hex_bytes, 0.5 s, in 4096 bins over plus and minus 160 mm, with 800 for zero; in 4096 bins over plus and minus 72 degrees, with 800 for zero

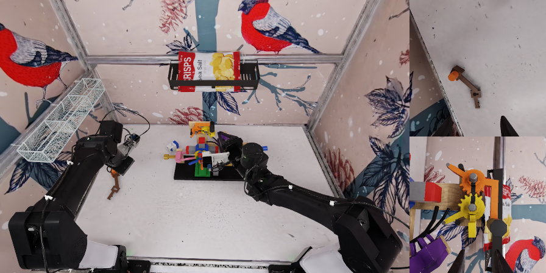R 47 519 499, -47 2 88, -3 -100 1, 28. L -339 621 454, -18 90 40, 85 35 -41, 48. Camera 802, -1 72 70, 100 2 0

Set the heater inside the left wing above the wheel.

5987A76038E07829688137905DECE0769676B167B9
